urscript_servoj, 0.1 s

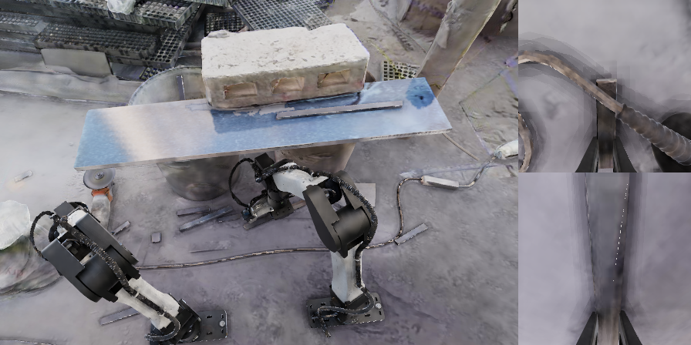R joints 25 112 70 -48 0 -83, 308 -66 14, 0 0 -100, 95 31 0, 18. L joints 45 107 63 -40 -7 -81, 224 463 15, -3 16 -99, 81 58 7, 13. Camera -96 10 920, 53 -3 -85, -10 -99 -2
servoj([0.4372, 1.9517, 1.2160, -0.8370, 0.0022, -1.4424]) # right
rq_move(207) # right
servoj([0.7780, 1.8667, 1.0949, -0.7038, -0.1300, -1.4096]) # left
rq_move(221) # left

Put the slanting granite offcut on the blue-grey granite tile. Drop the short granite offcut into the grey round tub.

servoj([0.4532, 1.8729, 1.1965, -0.8677, 0.0209, -1.4265]) # right
rq_move(255) # right
servoj([0.7841, 1.7792, 1.0230, -0.7313, -0.1238, -1.3983]) # left
rq_move(255) # left
